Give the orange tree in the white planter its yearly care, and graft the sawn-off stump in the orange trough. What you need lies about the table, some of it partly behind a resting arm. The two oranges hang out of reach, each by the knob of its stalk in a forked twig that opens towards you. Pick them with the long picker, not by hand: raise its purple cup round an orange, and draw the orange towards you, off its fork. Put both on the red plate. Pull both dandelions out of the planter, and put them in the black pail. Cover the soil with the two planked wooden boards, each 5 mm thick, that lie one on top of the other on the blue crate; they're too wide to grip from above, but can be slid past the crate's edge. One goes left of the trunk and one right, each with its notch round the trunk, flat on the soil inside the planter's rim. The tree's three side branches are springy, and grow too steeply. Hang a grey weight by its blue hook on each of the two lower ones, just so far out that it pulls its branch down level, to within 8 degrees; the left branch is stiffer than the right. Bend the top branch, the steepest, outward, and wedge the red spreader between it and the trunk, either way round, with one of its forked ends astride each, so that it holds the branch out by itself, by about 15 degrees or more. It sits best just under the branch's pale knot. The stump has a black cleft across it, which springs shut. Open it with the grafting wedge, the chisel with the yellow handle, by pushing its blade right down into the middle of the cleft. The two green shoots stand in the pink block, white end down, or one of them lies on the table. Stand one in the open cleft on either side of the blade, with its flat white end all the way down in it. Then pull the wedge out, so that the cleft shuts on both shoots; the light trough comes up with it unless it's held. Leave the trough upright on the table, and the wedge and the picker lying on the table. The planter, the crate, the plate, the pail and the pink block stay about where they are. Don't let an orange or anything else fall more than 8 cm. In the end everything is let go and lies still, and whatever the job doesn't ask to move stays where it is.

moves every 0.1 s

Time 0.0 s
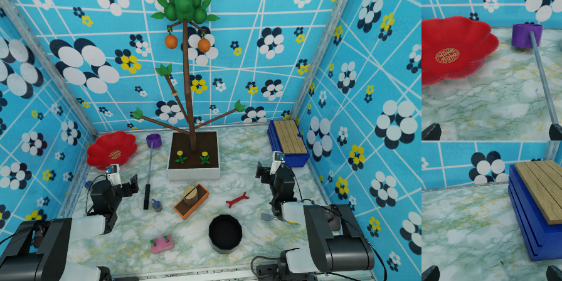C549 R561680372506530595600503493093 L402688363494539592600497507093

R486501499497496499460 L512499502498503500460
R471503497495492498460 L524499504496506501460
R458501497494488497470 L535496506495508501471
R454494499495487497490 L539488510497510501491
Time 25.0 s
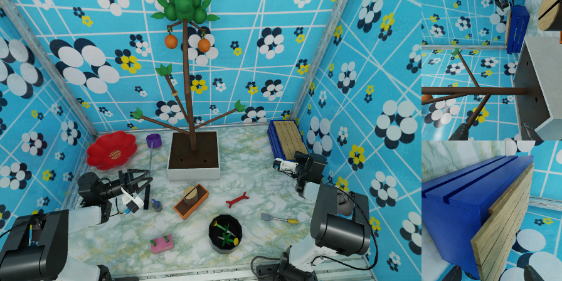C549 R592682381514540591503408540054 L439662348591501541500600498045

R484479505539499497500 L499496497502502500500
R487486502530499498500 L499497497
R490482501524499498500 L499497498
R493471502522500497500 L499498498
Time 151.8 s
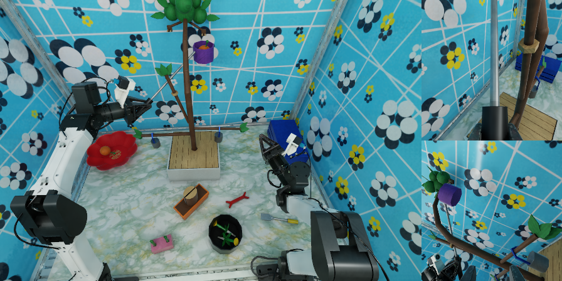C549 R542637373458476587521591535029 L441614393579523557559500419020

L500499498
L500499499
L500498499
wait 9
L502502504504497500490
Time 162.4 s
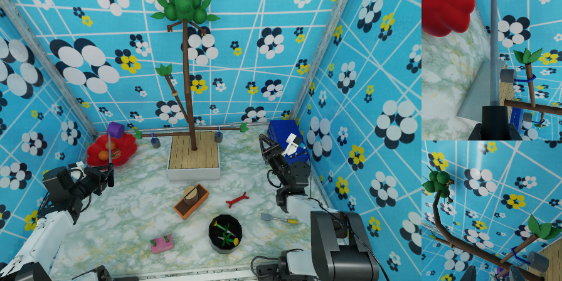C549 R542637373458476587521591535029 L401661357534538586531409528020

L508521508509508528490
L508524509507510527490
L505526511506511526490
L505526511506512525490
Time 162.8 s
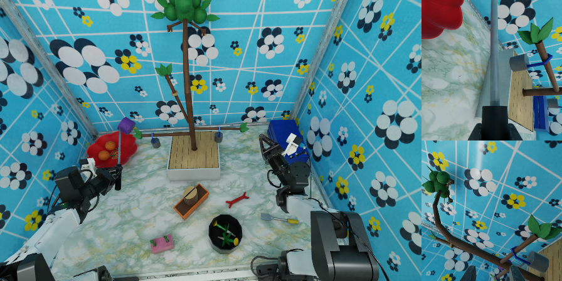C549 R542637373458476587521591535029 L407668359538541583553417517020

L504526510506512526490
L505524509506512527490
L503522508507511528490
L500522509507509529490
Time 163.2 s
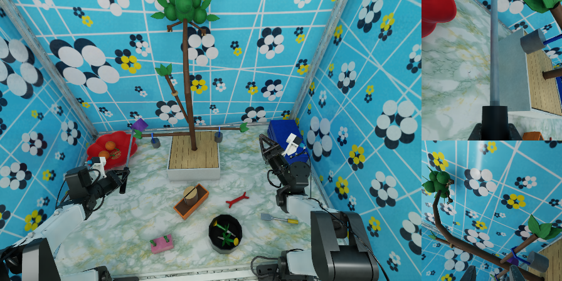C549 R542637373458476587521591535029 L411675360541547578571430504020

L495523508507505530490
L493524507507503531490
L490524505508501532490
L488527502507499532490
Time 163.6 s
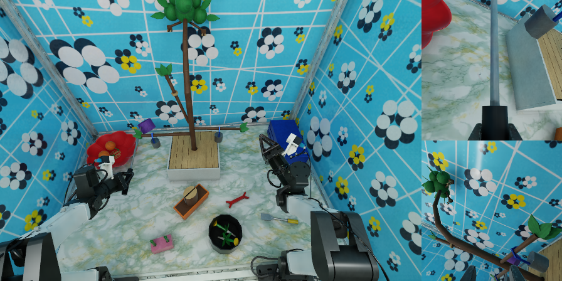C549 R542637373458476587521591535029 L412680361536552578587451493020

L486528500507497532490
L485526500508495532490
L485524499509495532490
L485521500509495531490
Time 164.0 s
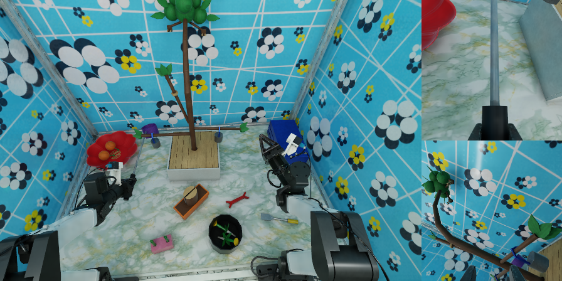C549 R542637373458476587521591535029 L412689359524556579596476488020

L489520500510496527490
L492520501511496523490
L492521500508496517490
L490519500506495512490
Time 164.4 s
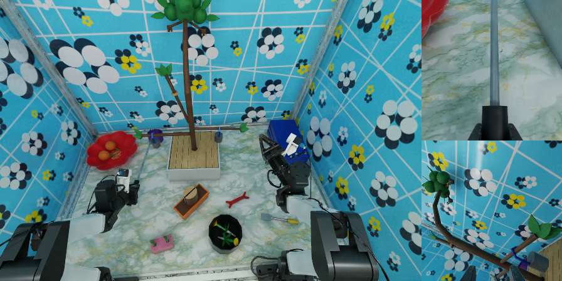C549 R542637373458476587521591535029 L413698357517557580599494484020

L488512502506494509490
L489505503507494506490
L491505501505494505490
L491506499504495504490
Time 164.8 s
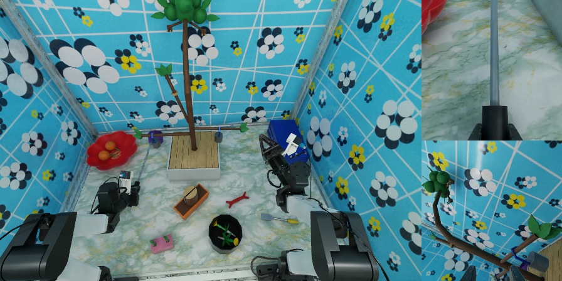C549 R542637373458476587521591535029 L413701357514556582599498484020

L491508498502495504490
L491511497501495503490
L491509496501494503490
L491510496501494503490
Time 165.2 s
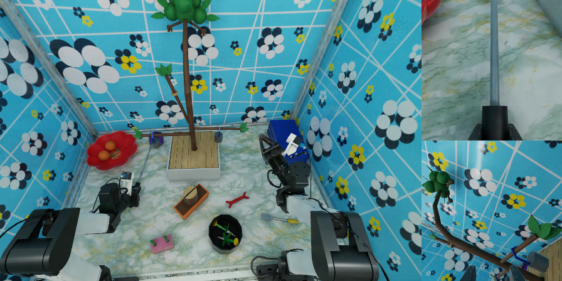C549 R542637373458476587521591535029 L413703357514557581599498484020

L491510495501494503490
L491509496501495503490
L492506496501495503490
L492503497502495503490
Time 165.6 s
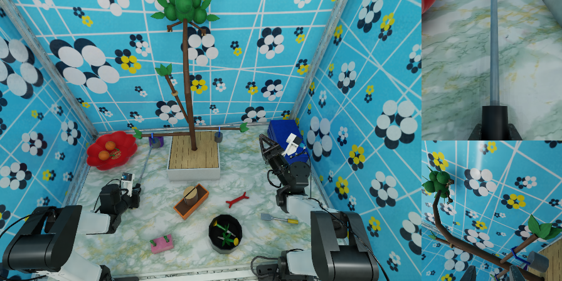C549 R542637373458476587521591535029 L413705357514558580599498484020

L492502497502495502490
L492502497502495503490
L492503497502495503490
L492502498502495502490
L494500500502496501490
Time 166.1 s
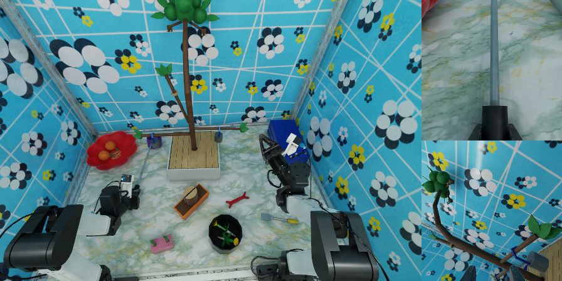C549 R542637373458476587521591535029 L411706356511558581599500487020

L497498501502497501490
L498498501
hold
hold
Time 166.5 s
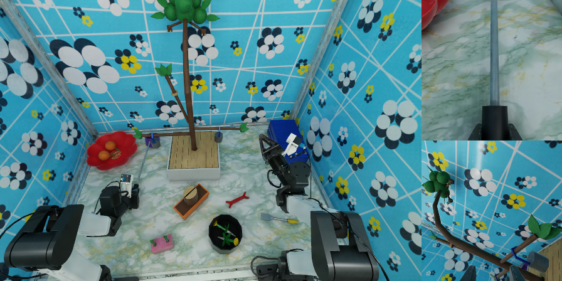C549 R542637373458476587521591535029 L411705356509556582599502489020

hold
L501502499
hold
hold
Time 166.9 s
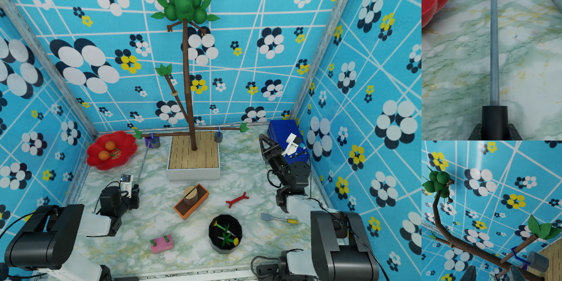C549 R542637373458476587521591535029 L411706356509556582599501489020

hold
hold
L501500500499501500526
L500500500499501500526
L500500500499501500522
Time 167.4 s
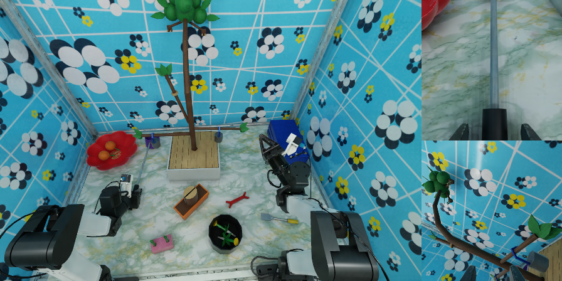C549 R542637373458476587521591535029 L411705356509555583599501489045

L500502499
L500502499
L500502499
L500500486492500499500
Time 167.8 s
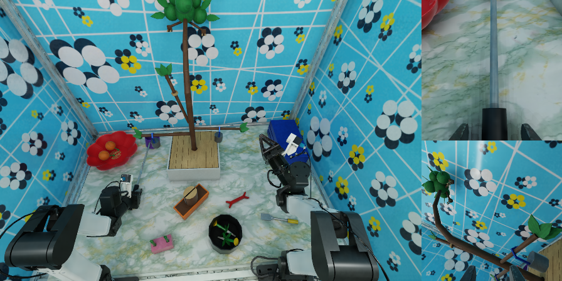C549 R542637373458476587521591535029 L411705356509556582599501489045

L500497474487500499500
L503483469487502499500
L507478467486503499500
L519481473483506501491
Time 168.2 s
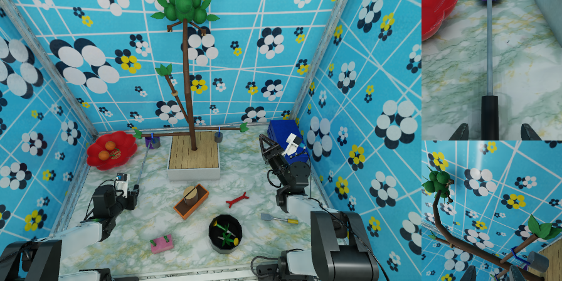C549 R542637373458476587521591535029 L412694350510559580599500487043

L531484481481509503491
L546486488479514504495
L551486490478515505500
L552482493480515506500
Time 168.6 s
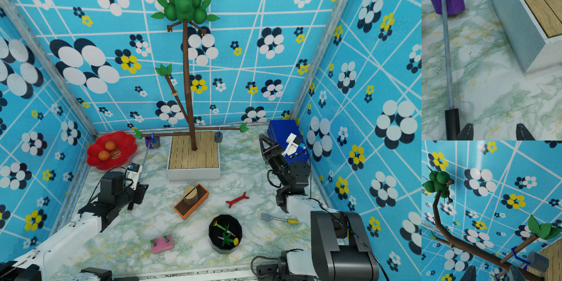C549 R542637373458476587521591535029 L429682351523567570595500469036

L552482495480515507500
L545491493481513507500
L537497491483510507500
L532501490485509508500
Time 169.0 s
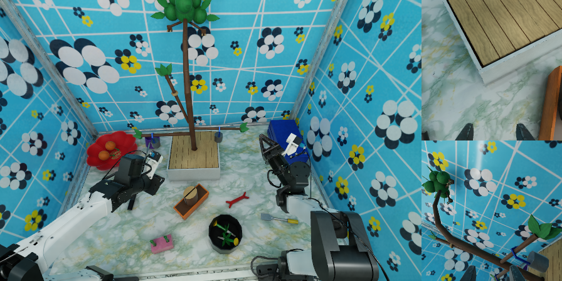C549 R542637373458476587521591535029 L446673351531575558588499453036

L520505491488506507500
L522503494490506507500
L525502494490507507500
L534499497491509507500
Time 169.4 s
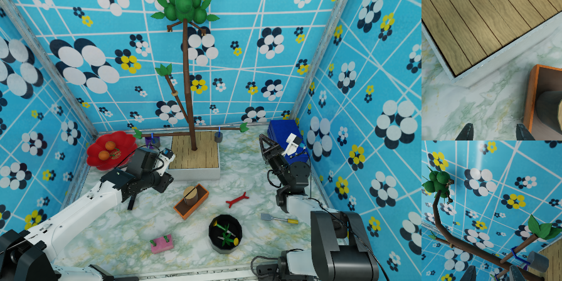C549 R542637373458476587521591535029 L456671351533580549584499445036

L525501496493507506500
L524504494493507506500
L526505493492508507500
L536504496492510508500
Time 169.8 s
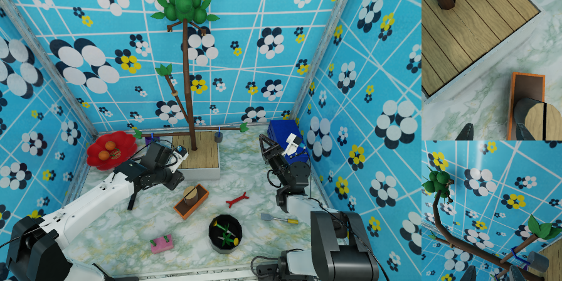C549 R542637373458476587521591535029 L467669350535583543578499437036

L527505495493508507500
L525508494494508507500
L525510494494508507500
L535508496494510506500
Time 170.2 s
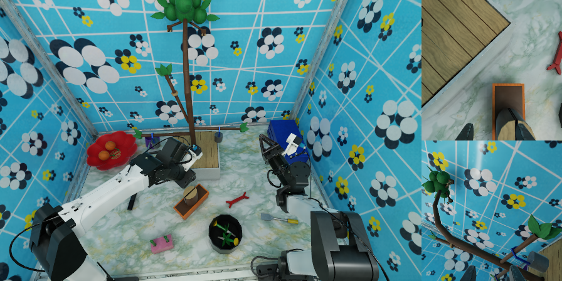C549 R542637373458476587521591535029 L479668350537585537572499430036

L530509496495509506500
L529514493495509506500
L528519493495508507500
L535522493495509506500
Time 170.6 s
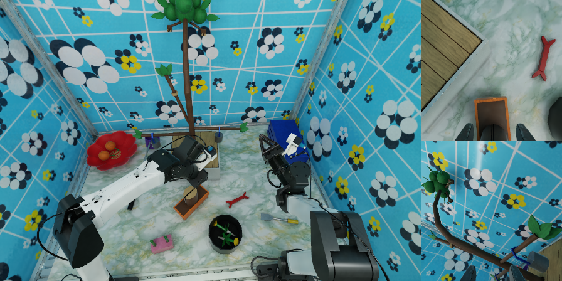C549 R542637373458476587521591535029 L490669349538587532564500424036

L527521493496508506500
L523526490496508507500
L522529489496507507500
L527534489495508507500
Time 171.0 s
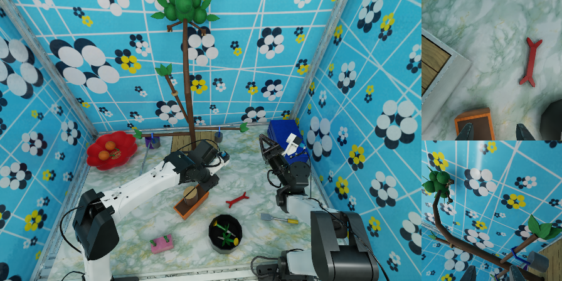C549 R542637373458476587521591535029 L500675347538589527558500418036

L520530490496506506500
L519532489496506507500
L518532490496506506500
L521533491497507506500
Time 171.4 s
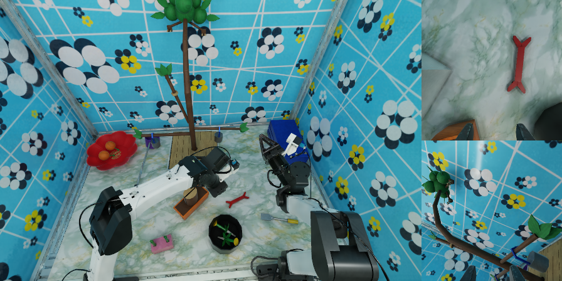C549 R542637373458476587521591535029 L507683343536591522552500415036

L518533489497506506500
L515528490497505506500
L513522494498504505500
L511519496498503504500
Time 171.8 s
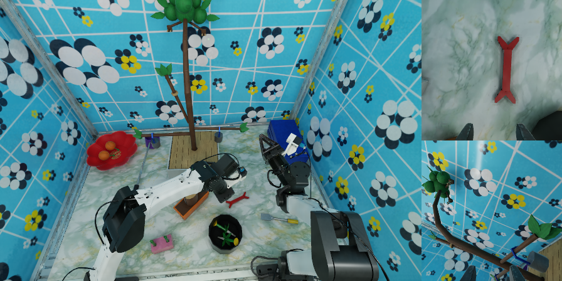C549 R542637373458476587521591535029 L513689341535592518547500412036

L507520495498503505500
L504520494497503505500
L503518495498503505500
L503517495498502505500
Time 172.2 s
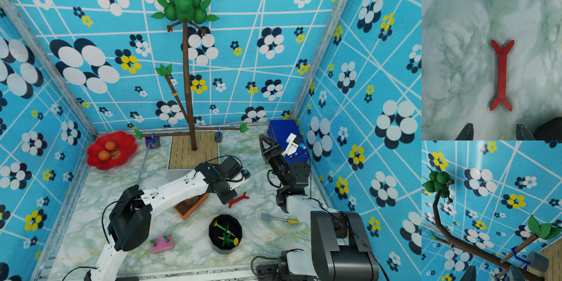C549 R542637373458476587521591535029 L516692340534592517545500411036

L503517494498502504500
L503518494497502505500
L502518495497502505500
L500516496498501504500
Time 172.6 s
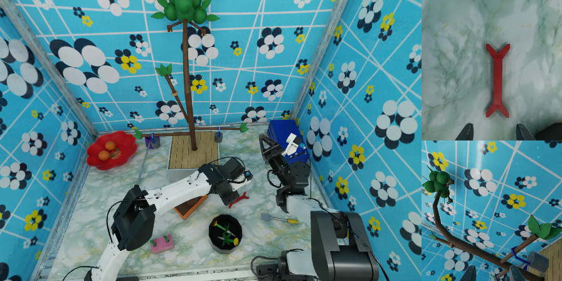C549 R542637373458476587521591535029 L518693339534593517544500410036

L497514495497501504500
L496512495498501504500
L496513495498501504500
L496513495498501504500
L496512495498501504500
L495511496498500504500
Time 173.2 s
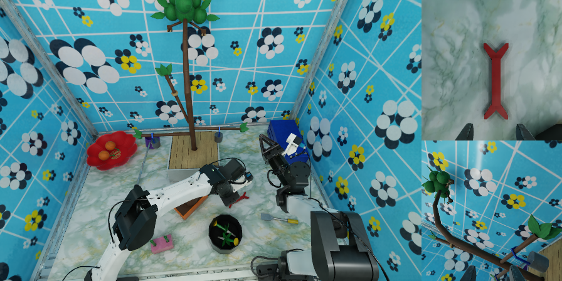C549 R542637373458476587521591535029 L518695339533593516543500410036

L495509497498500504500
L496505498
L497502499
hold
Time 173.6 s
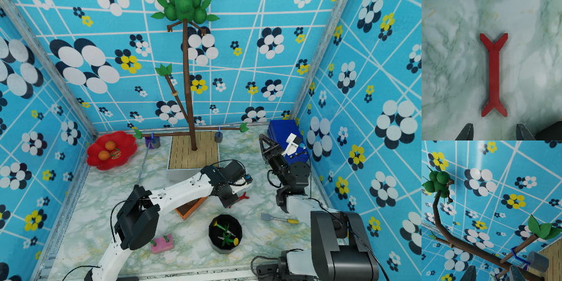C549 R542637373458476587521591535029 L517697338530594514543499410036

L500497501
L501497501
L501497501
L501497501
L502497501
L502497501
L502497501
L501498501
hold
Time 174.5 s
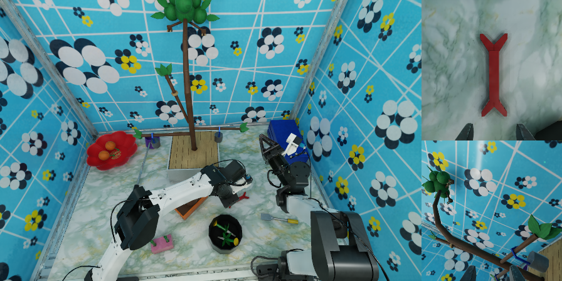C549 R542637373458476587521591535029 L517697338530594514543499410036

hold
L504505504501499498500
L508511506
L510519507
L510525506
L509524505
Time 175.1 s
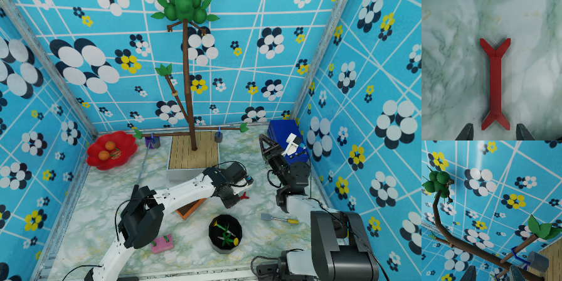C549 R542637373458476587521591535029 L518702339531594514543500410036

L508517504
L507512504
L507510504
L505512503
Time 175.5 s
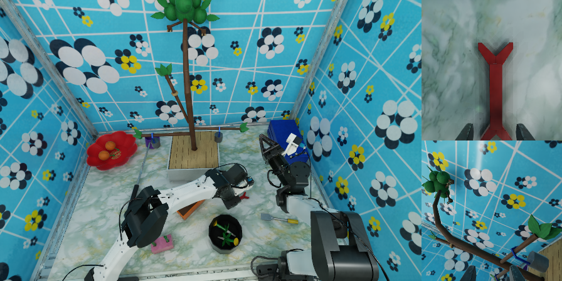C549 R542637373458476587521591535029 L520705340531594515543500410036

L504514502
L503513501
L502513501499499501500
L501514500
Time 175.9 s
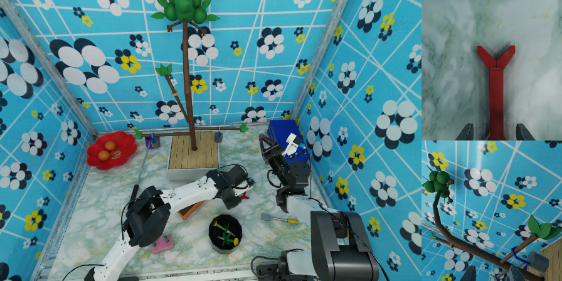C549 R542637373458476587521591535029 L521707340531594515543500410036

L501511500
L501508500
L501505500
L501504500
L501504500
L501504500
L501504500
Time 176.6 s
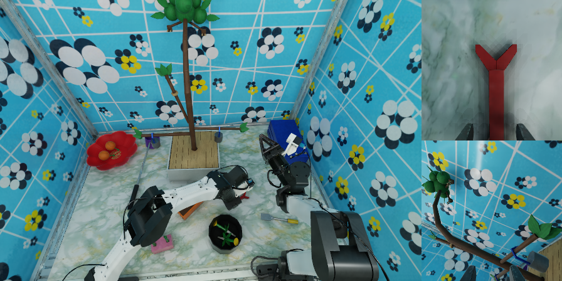C549 R542637373458476587521591535029 L521709340531594514543500410036

L501504500
L500503500
hold
hold
